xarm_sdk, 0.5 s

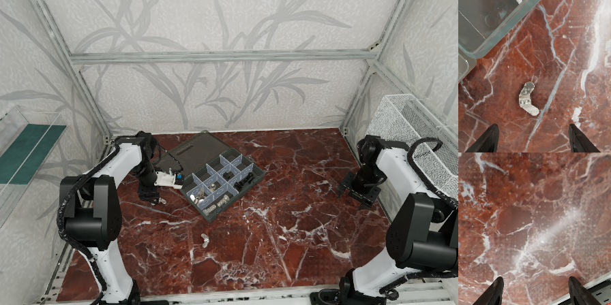R 266 -373 123, -1 2 -100, -70 -72 0, 59. L 355 274 80, 1 -7 -100, -100 -2 -1, 62. Camera -120 36 816, 67 -3 -74, -5 -100 0
right.set_servo_cartesian([265.9, -373.4, 122.7, -179.9, 1.1, -44.3])
right.set_gripper_position(541)
left.set_servo_cartesian([354.9, 273.6, 80.1, -179.3, -3.9, -88.7])
left.set_gripper_position(571)

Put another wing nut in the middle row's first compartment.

right.set_servo_cartesian([266.0, -373.4, 122.9, -179.9, 1.1, -44.3])
right.set_gripper_position(548)
left.set_servo_cartesian([362.9, 297.3, 45.2, -180.5, -16.4, -74.3])
left.set_gripper_position(576)
